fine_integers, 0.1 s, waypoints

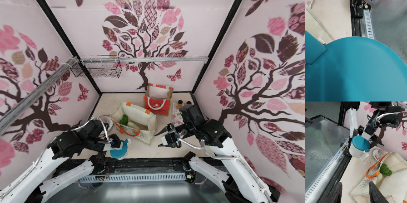R 72 -93 361, -17 89 -41, 90 31 31, 45. L 57 132 237, -10 -65 -75, -99 9 5, 81. Camera -57 -59 799, 64 -2 -77, -3 -100 0
7190,-9345,36148,-10757,-18951,-10707,4458,5695,13217,23743,17138,-18427,5902,8131

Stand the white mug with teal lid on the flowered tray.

5186,-9151,36954,-10311,-19022,-10388,4410,5439,9887,27669,16138,-18323,7189,4014
